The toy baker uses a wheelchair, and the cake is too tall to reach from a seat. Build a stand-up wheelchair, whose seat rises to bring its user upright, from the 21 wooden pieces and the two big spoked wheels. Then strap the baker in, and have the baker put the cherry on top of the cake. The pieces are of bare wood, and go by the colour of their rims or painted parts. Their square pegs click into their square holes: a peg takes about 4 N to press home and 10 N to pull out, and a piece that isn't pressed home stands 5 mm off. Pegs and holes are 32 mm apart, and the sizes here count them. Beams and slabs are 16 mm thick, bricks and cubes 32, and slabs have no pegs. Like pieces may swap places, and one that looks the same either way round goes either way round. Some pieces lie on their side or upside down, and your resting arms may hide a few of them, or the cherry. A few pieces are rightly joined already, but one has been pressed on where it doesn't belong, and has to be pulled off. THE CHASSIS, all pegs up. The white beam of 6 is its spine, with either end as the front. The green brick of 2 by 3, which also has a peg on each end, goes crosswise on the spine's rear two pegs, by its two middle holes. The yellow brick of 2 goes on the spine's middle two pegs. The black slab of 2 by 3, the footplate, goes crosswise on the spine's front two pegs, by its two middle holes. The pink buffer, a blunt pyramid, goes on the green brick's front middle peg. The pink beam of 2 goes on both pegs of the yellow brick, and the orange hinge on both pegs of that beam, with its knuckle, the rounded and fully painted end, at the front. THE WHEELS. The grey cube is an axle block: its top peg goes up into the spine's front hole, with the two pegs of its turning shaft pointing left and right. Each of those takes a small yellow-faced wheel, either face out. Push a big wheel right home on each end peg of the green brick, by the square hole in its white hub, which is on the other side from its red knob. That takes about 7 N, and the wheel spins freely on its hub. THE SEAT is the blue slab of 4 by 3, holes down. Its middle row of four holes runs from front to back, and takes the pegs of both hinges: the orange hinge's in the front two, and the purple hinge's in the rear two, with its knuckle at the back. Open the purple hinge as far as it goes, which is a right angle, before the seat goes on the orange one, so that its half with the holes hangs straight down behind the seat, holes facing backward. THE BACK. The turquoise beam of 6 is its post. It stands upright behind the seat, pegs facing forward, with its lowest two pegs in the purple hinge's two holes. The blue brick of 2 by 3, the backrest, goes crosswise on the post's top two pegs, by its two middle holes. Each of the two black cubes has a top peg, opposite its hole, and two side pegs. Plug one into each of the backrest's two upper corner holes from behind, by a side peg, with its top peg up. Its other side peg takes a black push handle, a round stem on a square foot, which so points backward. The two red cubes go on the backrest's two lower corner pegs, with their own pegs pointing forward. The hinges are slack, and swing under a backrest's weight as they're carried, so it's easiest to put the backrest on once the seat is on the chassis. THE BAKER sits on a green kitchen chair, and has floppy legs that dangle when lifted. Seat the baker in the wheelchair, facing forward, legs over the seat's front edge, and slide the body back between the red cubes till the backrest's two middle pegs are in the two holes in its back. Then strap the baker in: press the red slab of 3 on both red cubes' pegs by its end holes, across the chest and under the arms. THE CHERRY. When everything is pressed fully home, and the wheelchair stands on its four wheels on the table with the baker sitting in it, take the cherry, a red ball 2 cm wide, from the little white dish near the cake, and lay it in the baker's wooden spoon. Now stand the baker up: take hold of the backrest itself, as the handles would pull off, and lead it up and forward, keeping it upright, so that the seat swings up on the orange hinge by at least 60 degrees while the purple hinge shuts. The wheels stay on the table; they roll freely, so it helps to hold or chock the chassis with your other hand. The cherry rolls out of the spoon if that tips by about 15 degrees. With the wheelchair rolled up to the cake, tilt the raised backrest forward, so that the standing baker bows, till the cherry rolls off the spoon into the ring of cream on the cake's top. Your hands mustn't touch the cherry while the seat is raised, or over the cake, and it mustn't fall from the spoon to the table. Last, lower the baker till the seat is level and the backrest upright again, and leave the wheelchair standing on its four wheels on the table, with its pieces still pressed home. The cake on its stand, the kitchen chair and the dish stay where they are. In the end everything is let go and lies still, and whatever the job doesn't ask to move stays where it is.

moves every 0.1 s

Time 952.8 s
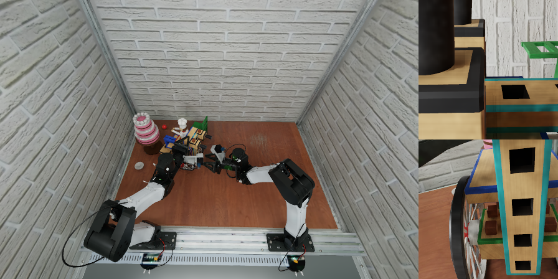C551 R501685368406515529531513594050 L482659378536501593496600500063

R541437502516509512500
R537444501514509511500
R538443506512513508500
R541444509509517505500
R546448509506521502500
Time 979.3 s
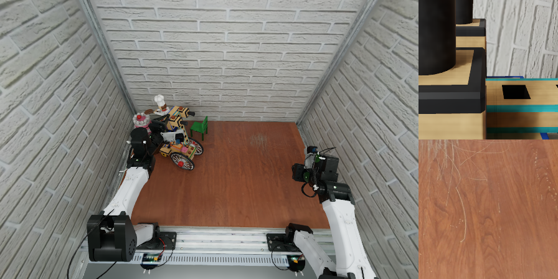C551 R607666345511571569599500485050 L463634387538502592514599492063

L510490489509497513490
L509489488509497510490
L510489488509497508490
L510489487509497505490
L510488487509497503490
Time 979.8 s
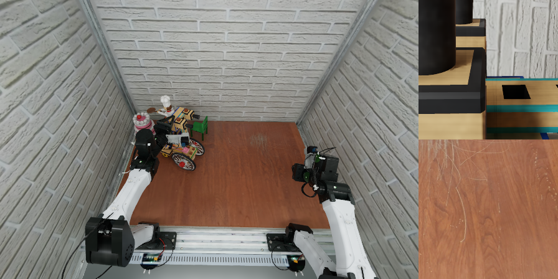C551 R607666345511571569599500485050 L469634385538502592504600496063

L510489487509497502490
L510490488510497501490
L509492489509497500490
L509494490509497499490
L509497491508497498490
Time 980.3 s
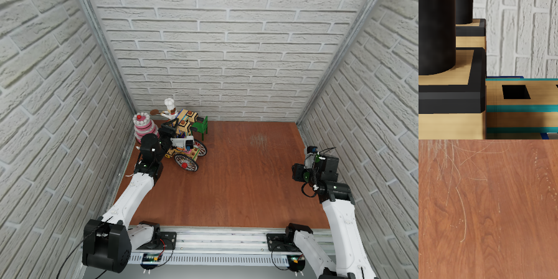C551 R607666345511571569599500485050 L473635382538499593504600499063

L509499491508498498490
L508501492507498498490
L506501493507498497490
L505501494506497497490
L504501495506497497490
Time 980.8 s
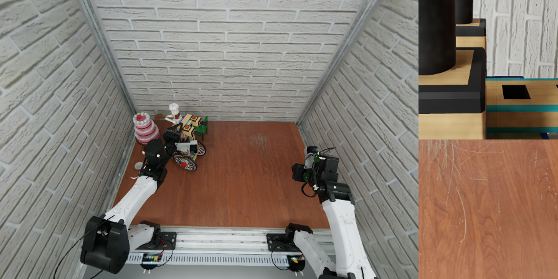C551 R607666345511571569599500485050 L477640381538499592504600499063

L502498496505497497490
L501498497505498498490
L501499497504498498490
L501501497504498498490
L502504497503498498490
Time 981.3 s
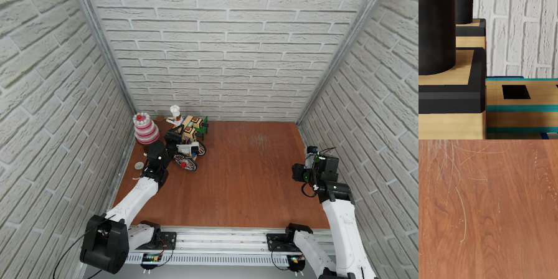C551 R607666345511571569599500485050 L478642380538499592505600500063

L502505498503498498490
L501503498503498499490
L500501498503498499490
L499498498503498499490
L499497498503498499490
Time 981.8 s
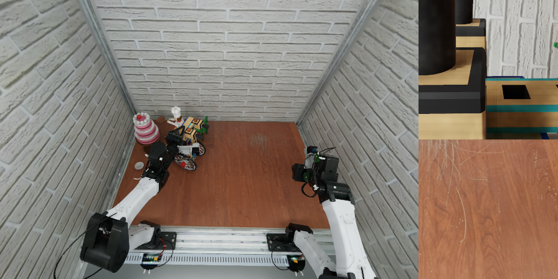C551 R607666345511571569599500485050 L479644380538499592505600499063

L499497498504498499490
L499497497504498499490
L499497497503498499490
L499497498503498499490
L499497498503498499490
L499497498503498499490
L499497498503498499490
L499497498503498499490
L499497498503498499490
L499497498503498499490
L499496498503499499490
L499496499
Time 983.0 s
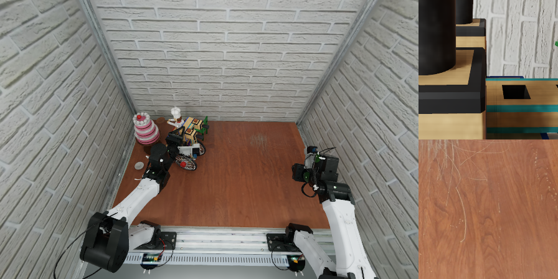C551 R607666345511571569599500485050 L479644380537498593505600500063

L499496499
L499496499
L499495499
L499495499
L499495499
L499495499
L499495499
L499496499
L499495499
L499496499
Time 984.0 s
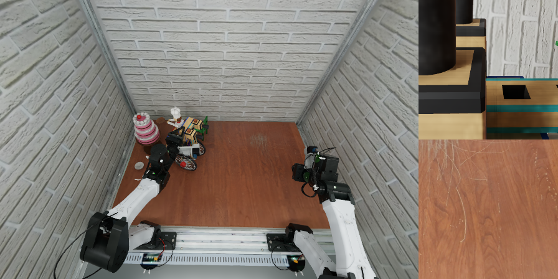C551 R607666345511571569599500485050 L479644380537497593506600501063

L502496500500500500490
L504496502498500500490
L504500502497500501490
L504504502496500501490
L505509502495500501490
L505514501495500501490
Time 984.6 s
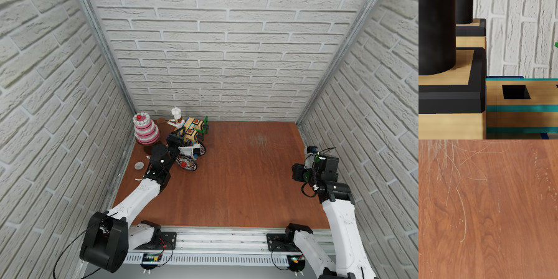C551 R607666345511571569599500485050 L480644379537498593506600500063

L506518501495500500490
L505522501495500500490
L505524500496500500490
L504523500496500501490
L502520500497499501490
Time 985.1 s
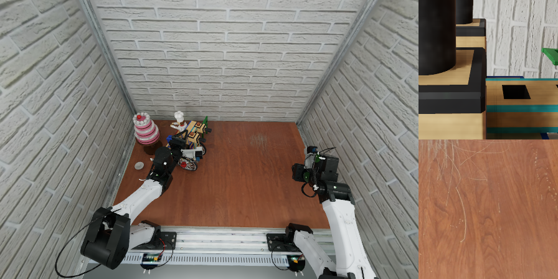C551 R607666345511571569599500485050 L482649379537499593506600498063

L502520501497499501490
L501520501497499501490
L501520501497499501490
L501518501
L501517501498499502490
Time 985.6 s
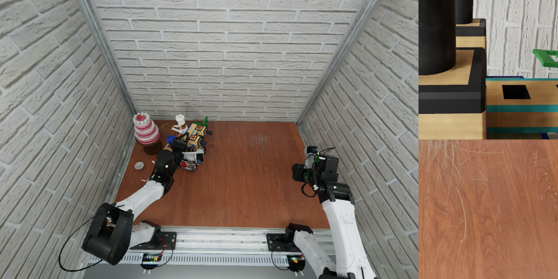C551 R607666345511571569599500485050 L483654379537499593506600498063

L501516501498499503490
L502515501498499504490
L502515500499499505490
L503516500499499506490
L503517500498499507490
